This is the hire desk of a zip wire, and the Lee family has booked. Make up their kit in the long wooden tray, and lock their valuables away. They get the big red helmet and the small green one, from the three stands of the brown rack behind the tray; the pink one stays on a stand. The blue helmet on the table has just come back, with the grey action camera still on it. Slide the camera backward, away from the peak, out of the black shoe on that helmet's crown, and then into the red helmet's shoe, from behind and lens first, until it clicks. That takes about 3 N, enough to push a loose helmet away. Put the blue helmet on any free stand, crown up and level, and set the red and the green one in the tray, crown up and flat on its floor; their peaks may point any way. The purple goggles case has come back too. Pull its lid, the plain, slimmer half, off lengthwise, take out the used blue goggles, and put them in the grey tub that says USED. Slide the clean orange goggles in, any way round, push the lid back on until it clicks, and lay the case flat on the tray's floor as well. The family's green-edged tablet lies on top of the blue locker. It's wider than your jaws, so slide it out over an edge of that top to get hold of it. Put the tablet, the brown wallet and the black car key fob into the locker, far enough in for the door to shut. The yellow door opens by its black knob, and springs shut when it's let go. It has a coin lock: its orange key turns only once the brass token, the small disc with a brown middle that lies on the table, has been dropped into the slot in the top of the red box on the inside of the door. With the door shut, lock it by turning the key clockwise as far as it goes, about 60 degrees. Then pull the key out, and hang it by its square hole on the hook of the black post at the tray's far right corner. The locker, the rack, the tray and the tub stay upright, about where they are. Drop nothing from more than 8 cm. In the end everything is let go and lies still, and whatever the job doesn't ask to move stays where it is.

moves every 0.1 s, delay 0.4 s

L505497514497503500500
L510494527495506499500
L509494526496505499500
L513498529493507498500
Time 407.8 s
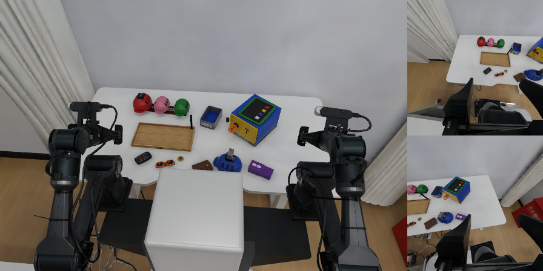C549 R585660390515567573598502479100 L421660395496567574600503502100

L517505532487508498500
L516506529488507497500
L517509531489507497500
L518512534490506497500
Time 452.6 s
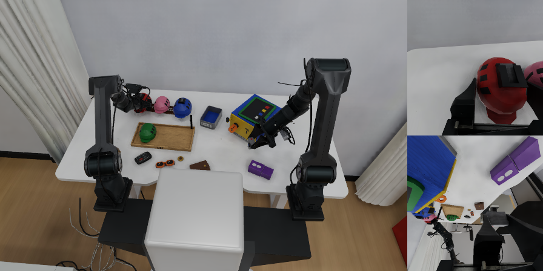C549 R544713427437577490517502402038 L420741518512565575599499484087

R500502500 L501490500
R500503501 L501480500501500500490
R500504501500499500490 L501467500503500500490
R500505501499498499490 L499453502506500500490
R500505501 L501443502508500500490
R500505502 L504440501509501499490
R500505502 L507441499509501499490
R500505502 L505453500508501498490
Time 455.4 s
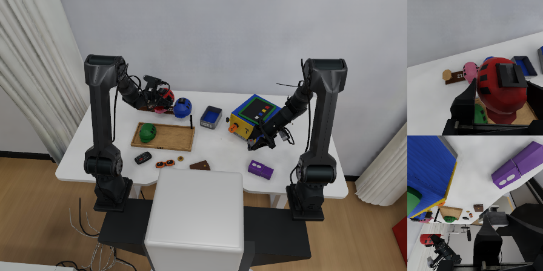C549 R544716427437577487521501402038 L454709487532563571591499459087

R501504502 L524491482503506497490
R500504502 L526491480503507497490
R500504501 L531492476503508498490
R500504501 L524491482502506498490
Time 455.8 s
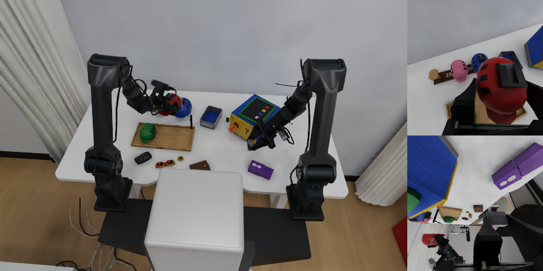C549 R544717428438577486523501403038 L463710479538564566587498451087

R501504502500499500490 L523492482502506497490
R501504502 L525492480502507497490
R501504502 L530493476502509497490
R501504501 L524492482503507497490
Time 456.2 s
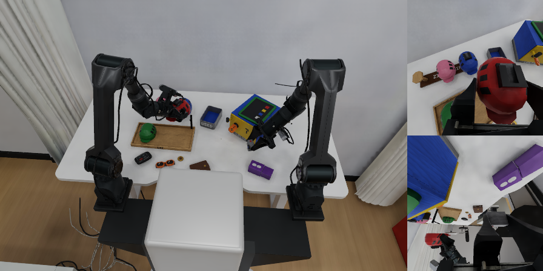C549 R544717428438577486524501403038 L472711471545565562582497443087

R500504502501498500490 L524492482503507497490
R500504502 L526493480503507497490
R500504502 L530494476503509497490
R501503502 L524494482503507497490
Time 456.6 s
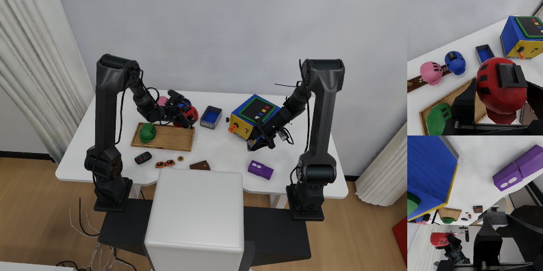C549 R544718428438577485524501403038 L479712463550566557577497436087

R501504502501498499490 L524496481502507497490
R501504502 L526499479502507497490
R501504502 L530502474501509497490
R501504502 L522502480501507498490
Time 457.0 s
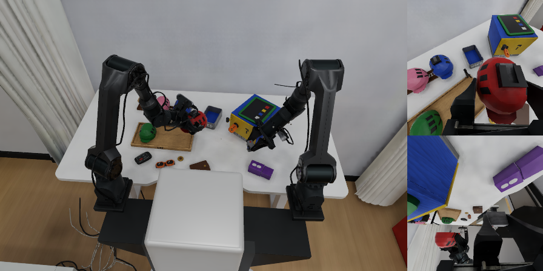C549 R544719428438577485525501403038 L489712454556565551569497427087

R501504502 L522504481501507498490
R501505502500498499490 L525506480501507498490
R501505502 L530507477502509497490
R501504502 L525503484502507497490
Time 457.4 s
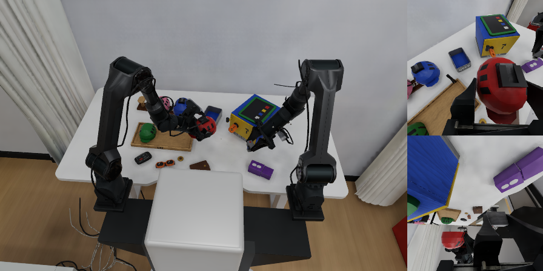C549 R544719428439577484526501403038 L497713447561564546561498421087

R501503501 L526505487502506497490
R501503501500499500490 L528509488502506497490
R500504501 L531514485502507497490
R500503501 L524509489502505497490
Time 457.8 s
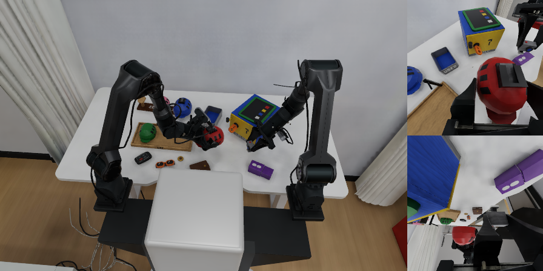C549 R544720429439578484527501404038 L505717438565566538553497415087

R500503501 L522514492502504497490
R500503502501499500490 L523519494502504497490
R500503502 L525525493502504497490
R500503501 L520518495501503497490
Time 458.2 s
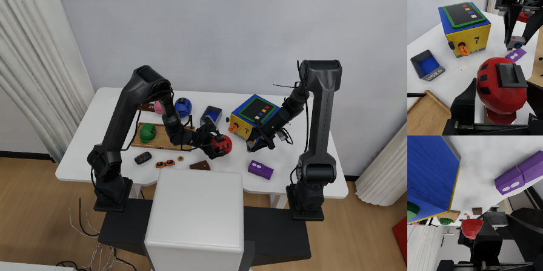C549 R544721429439578483528501404038 L514723430568566531543498410087

R497504500 L518517497501502497490
R494504499 L518516499502502497490
R493505499 L518516499502502497490
R493504499 L515514499502501497490
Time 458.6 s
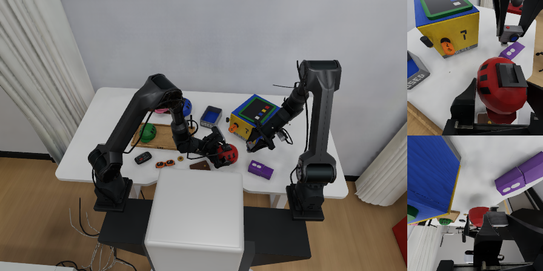C549 R544721429439578482529501404038 L520732426569567527537499407087

R494504498 L513510501502500496490
R495504498 L511506502502500496490
R496503497 L509501504501499496490
R495504497 L507498506501499496490
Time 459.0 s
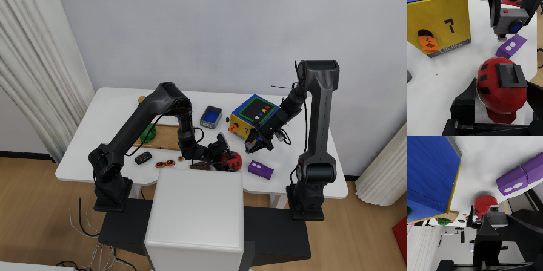C549 R542722429440578482530502405038 L525740423570568524533499406087

R494504496 L506497507501499496490
R493505496 L505498507501498497490
R492505495 L504499506501498497490
R492506495 L503501505
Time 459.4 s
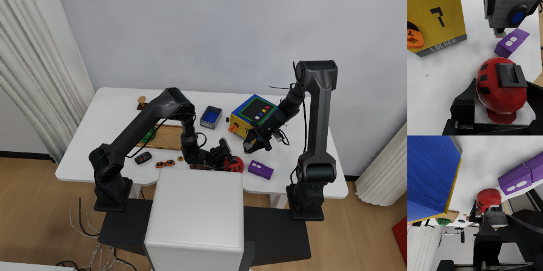C549 R541723429440578483530502405038 L527744422570567523531500405087

R494505496 L502501505
R497503498 L501500505
R499502498 L500500504
R500502498 L499500504
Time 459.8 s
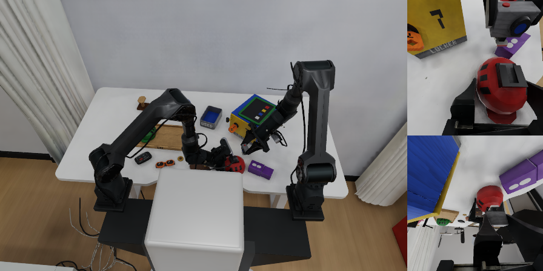C549 R539724428440578482531502405038 L528745422571566523531500405087

R500502498 L499500504
R500502498 L499500504
R500501498 L499500504
L499500503
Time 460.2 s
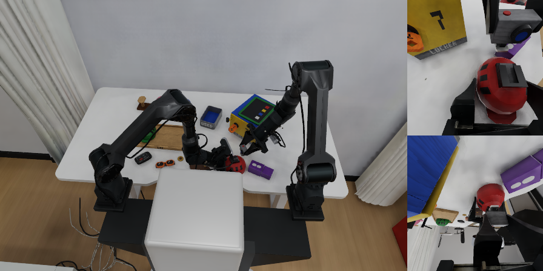C549 R538724428440578483530502405038 L528745422572565524532500405087

L499500503
L500500502
hold
hold
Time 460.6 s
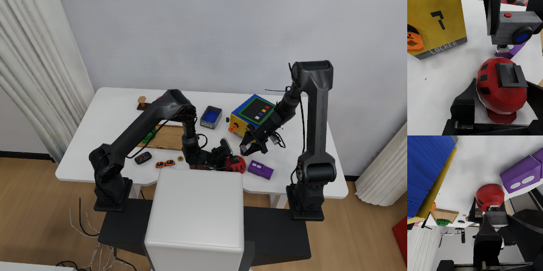C549 R538725427440578483530502404038 L528745422572565524532500405087

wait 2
R497501499
R495502497499499500490
R494503497
R494503496
R494503497500499499490
R494503497
R496503498
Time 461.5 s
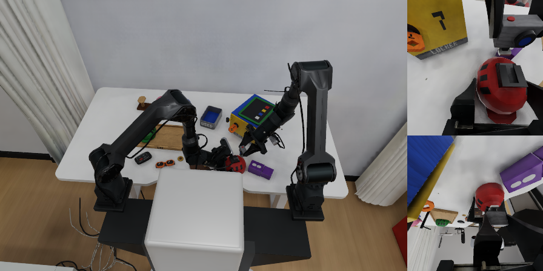C549 R537725426440578482530501405038 L529745423572565524532500405087

R498502499
hold
hold
hold
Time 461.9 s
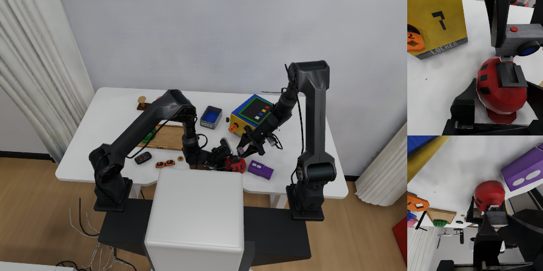C549 R535726425441578481531501405038 L529745423572565525532500405087

R498502498500501500490
R494503496501502501490
R491503495
R489502496
R487500497
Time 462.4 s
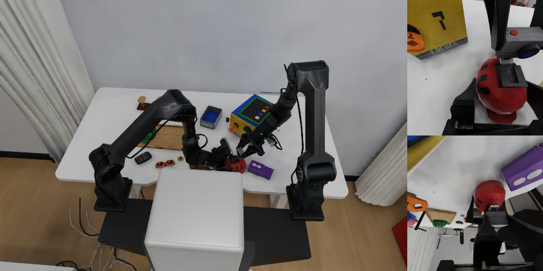C549 R534726425441578481531501405038 L529745423572565525532500405087

R488500497
R490500497
R491499497
R491499496
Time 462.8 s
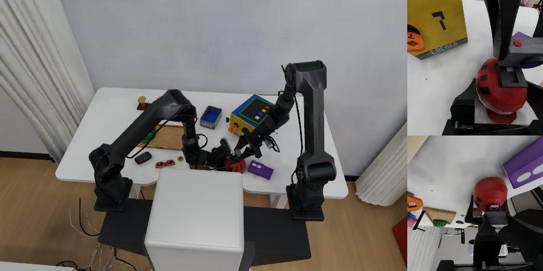C549 R531727424440578483530502405038 L529745423572565525532500405087

R491499497
R491499497
R491499497
R492499497
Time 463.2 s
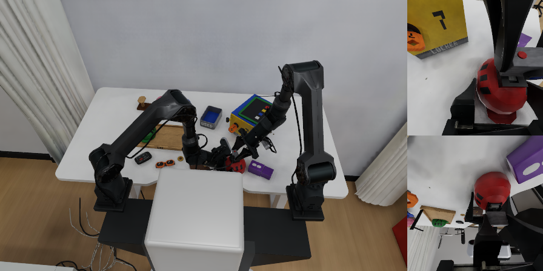C549 R529727423440578483530502404038 L529745423572565525533500405087

R492499497
R492499497
R492499497
R492499497
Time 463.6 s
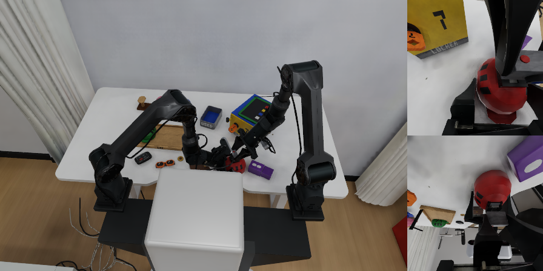C549 R528727423441579484529502404038 L529745423572565525533499406087

R492499497
R492499497
R492499497
R492499497
R492499497
R492499497
R492499497
R492499497
R497499499
R502500500500500500490
R502500500500500500527
R501500500500500500527
R501500500500500500523
R500500500500500500505
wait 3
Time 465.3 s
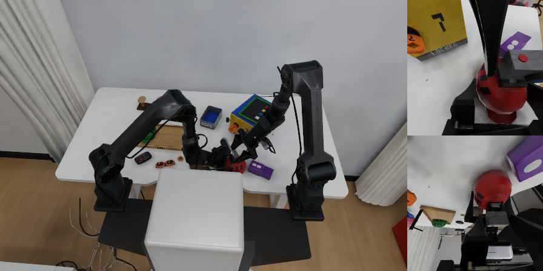C549 R528727423441579484529502404061 L529745423573564525531501405087

R508490502502503500500
R514481505504506500500
R520473508505508501500
R522470511506510501500
R516480508507502499500 L493488504499497499490
R510490504507494497500 L486475508499494498490
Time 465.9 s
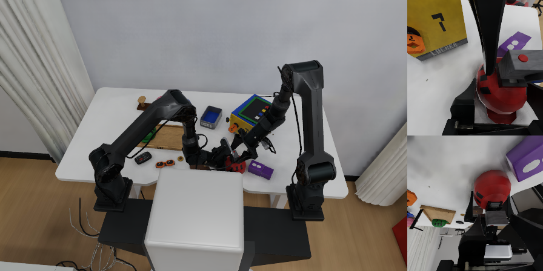C549 R528727423441579484529502404064 L529745423572564525531501405087

R507498501508488496500 L481463512500491497490
R505499501506490497500 L489467511501493496490
R504499502507489496500 L488466515501491495490
R504499503508487496500 L482467518501489495490
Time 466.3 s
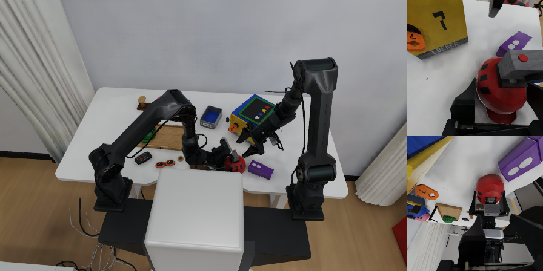C549 R534719424440580494521508403064 L527744423571565525533500406087

R505500504509485495500 L474465521501487495490
R503499505507488497500 L483472517501490495490
R503498505507488497500 L483472518502490494490
R503499505508487496500 L479471521502489494490
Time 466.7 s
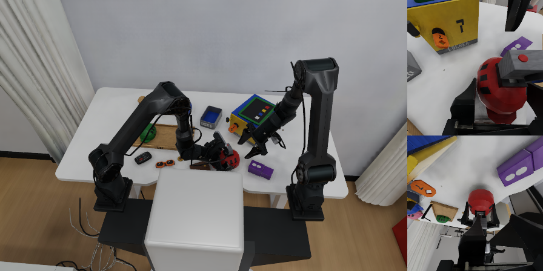C549 R536720423444582491532511406064 L521737426568566531541499409087

R504500505509485495500 L473469523502487494490
R503499506507488496500 L481474519502489494490
R504498506507488497500 L481475519503489494490
R504499506508487496500 L477474521503488494490
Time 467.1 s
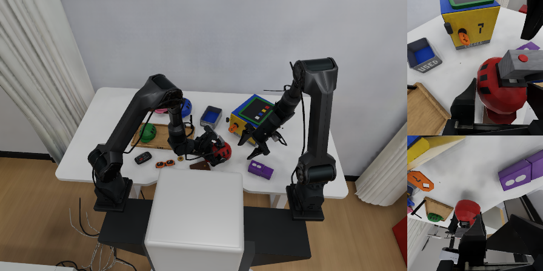C549 R538720423448585488544515412064 L512731431564566538552498415087

R504499505509485496500 L472472523504486494490
R503498506508488497500 L480476519504489495490
R503498506507488497500 L479476519504489495490
R504499507508486496500 L476475521504488494490
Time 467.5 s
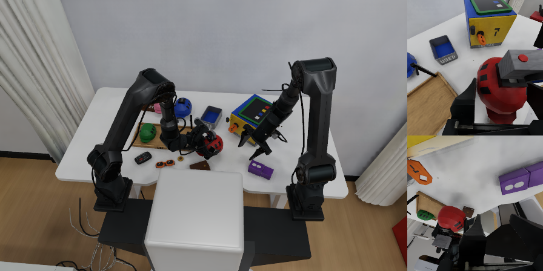C549 R539721422452587486555517418064 L505727436560566545562497421087

R504500506509484496500 L470473524505486494490
R505500506509483495500 L467473527505484494490
R505500506509482495500 L466473527506483494490
R504499507509483496500 L467475525506484494490
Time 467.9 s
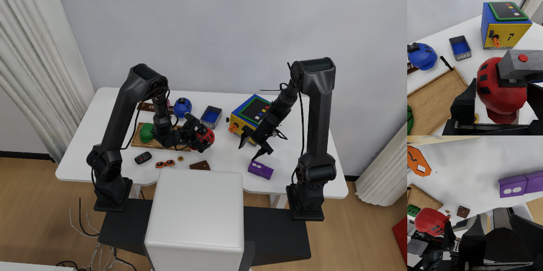C549 R540722422458589485567519428064 L495722442554564554573497431087

R504499507509482496500 L466478525506484494490
R505499507509482496500 L465481526506483495490
R504499508508483496500 L468483524505484495490
R504499508508482496500 L468491524505484496490
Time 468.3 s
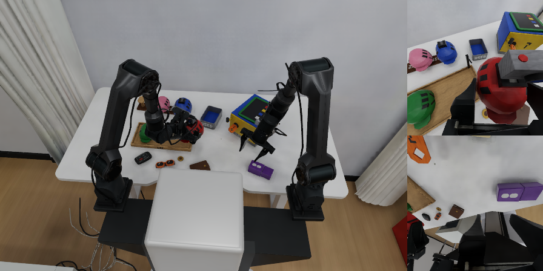C549 R541723421465592483580520443064 L484717450545562564584496445087

R504500507508482496500 L468498524504484497490
R504500507508483496500 L470502522503485498490
R504500507508483496500 L476515519501487499490
R504500507508483496500 L482523517501489500490
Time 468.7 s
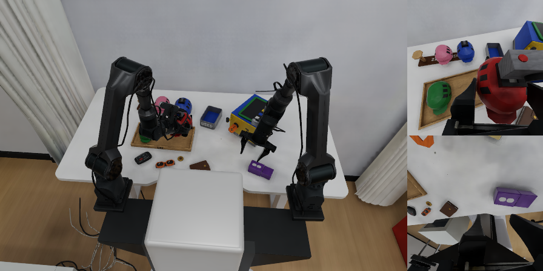C549 R543724421472594482589519459064 L472715457534560573592495461087

R504500506507482496500 L485529515500490501490
R504500506507482497500 L488532514500491501490
R504500506506483497500 L490530513501492501490
R503500506506485497500 L492526512502493501490
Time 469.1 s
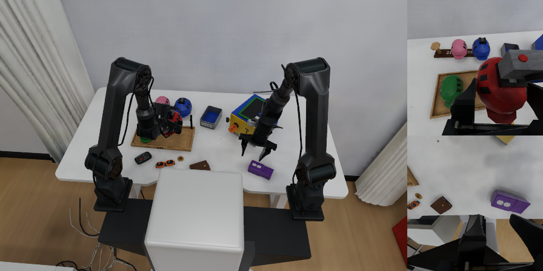C549 R544725421478596483595517475064 L463719462523561576597494475087

R502500505505487498500 L494519511503495500490
R503501505506483497500 L497508510504497500490
R504502504506479496500 L500498509504498499490
R505504503507475495500 L501492508505499499490
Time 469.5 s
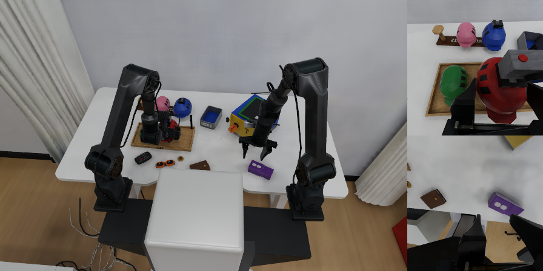C549 R546726420485597484599515496064 L458734464512566574599497486087

R506505502506474495500 L502491507505500499490
R506505502506474495500 L502492507504500499490
R505505501505473495500 L502492507504500499490
R504506502505473496500 L502493506504500499490
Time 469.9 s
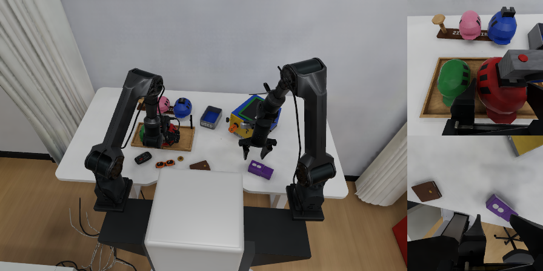C549 R546726421491599486598511515064 L456740465508567574599498490087

R503506502504473496500 L502494504503500499490
R502506502504473496500 L501496503
R501506502504473496500 L500498501
R500507503504473497500
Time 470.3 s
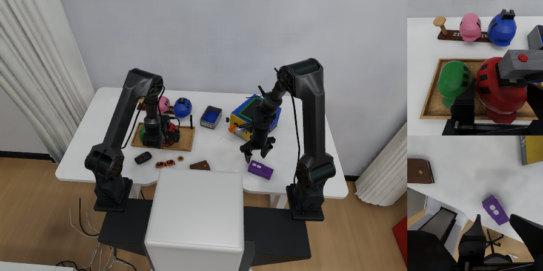C549 R548728420499599489591505542064 L456739465508566575600498490087

R499507503503473497500
R497507503503473497500
R497507503502473497500
R497505503502481498500
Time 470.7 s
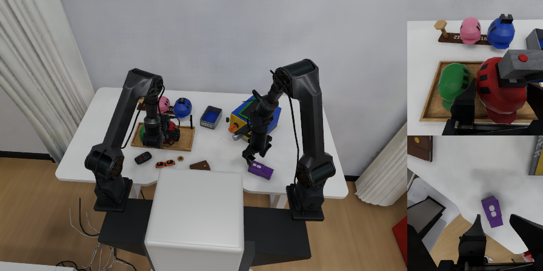C549 R549730420506600493575500566064 L456738466509564576599498490087

R498503503502489500500
R498501504501495501500
R499500503
R499500502
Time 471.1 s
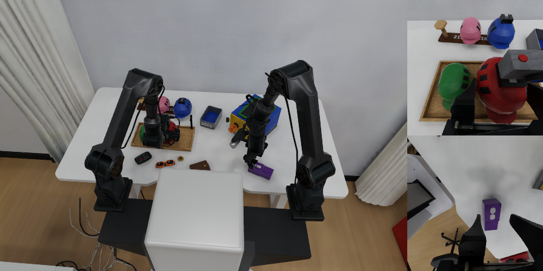C549 R548732420510599497556497583064 L456738466509564576600498490087

R499500503
R499500503
R499500502
R499500502
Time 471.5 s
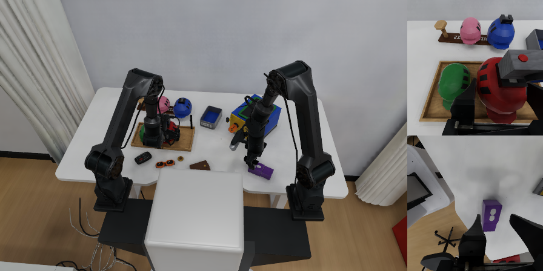C549 R548733420511599498547497588064 L456738466509564576600498490087

R499499502
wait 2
R501508502499502499500 L501506501
R502515503498502497500 L501511502499500501490
R502514502498502497500 L501511502
R501513501498501498500 L500514500
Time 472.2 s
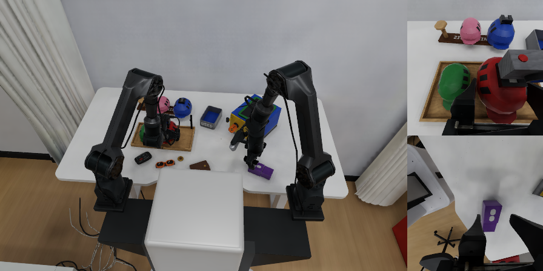C549 R548733420510599498546497589064 L456738466509564576600498490087

R501513501 L499516498497500501490
R501513500498500498500 L499516498497500502490
R500511500 L499515498497500502490
R501509501499500498500 L499512497
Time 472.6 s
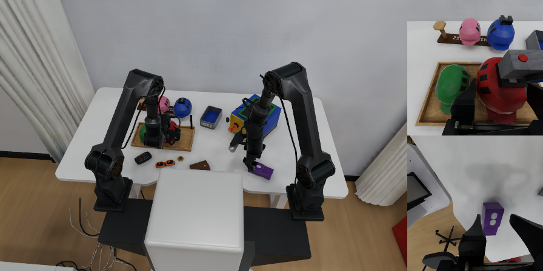C549 R548737421512599496548498588064 L457739467509564577600497490087

R501508501499500498500 L498511497
R502509500498500498500 L498509496
R502509499 L498509496
R501506499 L498509496
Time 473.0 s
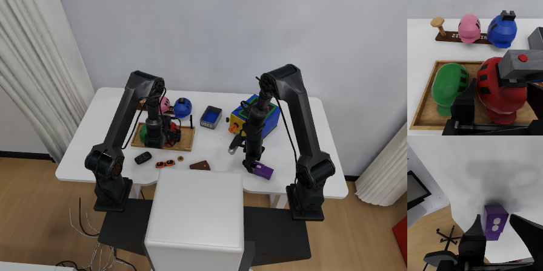C549 R548741421513599494548499588064 L457741468509564576600498490087

R501502500 L498509496
R501500501500500499460 L498507497498500501514
R501500501500500499460 L499504498499500500510
R501500500500500500460 L500502499500500500507
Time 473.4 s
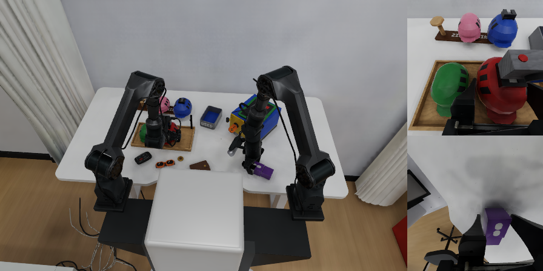C549 R548744421515599492548500588064 L457742468509564576600498491087

R501500500500500500460 L500502499
R501500500499500499460 L499502499
R501500499499500499460 L499502498
L499501499
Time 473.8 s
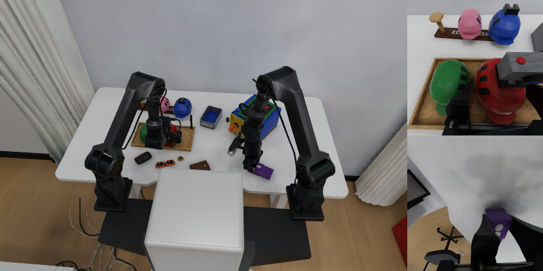C549 R548744421515599492548499588042 L457743467508565575600498491096

hold
hold
hold
R500498499501508501490 L500486496501501500500
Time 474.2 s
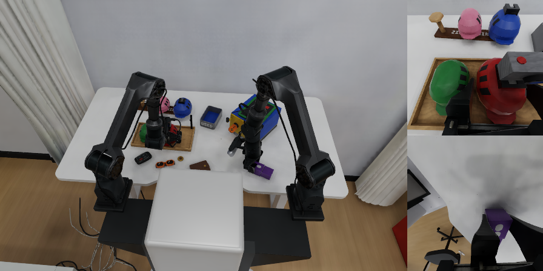C549 R548744421515599492548499588042 L457743467508565575600498491096

R500497499501516502490 L500471494502501499500
R501497499501515502490 L500472496
R500496500501517502490 L503467497503502498500
R499495500502518502490 L506462496503503498500
R498494500502517502490 L506463495502504498500
R498493500502518502490 L508462494503505497500
